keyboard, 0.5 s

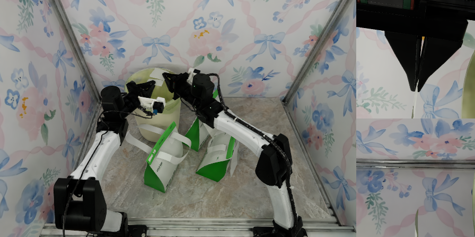R -48 499 631, -70 -8 71, -7 100 5, 0. L -97 501 582, 62 -7 79, 7 100 3, 1. Camera 899, 0 77 64, 100 0 0

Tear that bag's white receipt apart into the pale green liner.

R> d1 f2 s8 e1 l1 L> a17 f6 w17 k6 q3 l8 x1
